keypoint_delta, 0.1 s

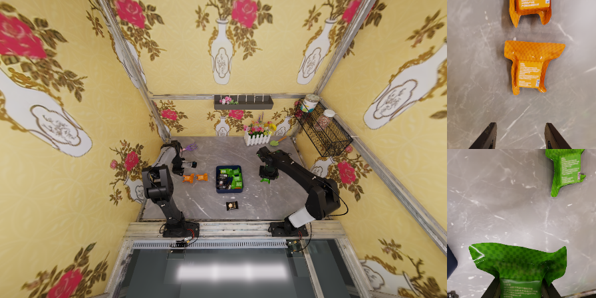R 260 758 397, 9 99 9, 97 -6 -24, 31. L -296 790 462, -1 100 -1, 5 -1 -100, 49. Camera 882, -1 77 64, 100 1 0

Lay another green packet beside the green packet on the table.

R542502490495496511488500518 L500500500500500496499500505
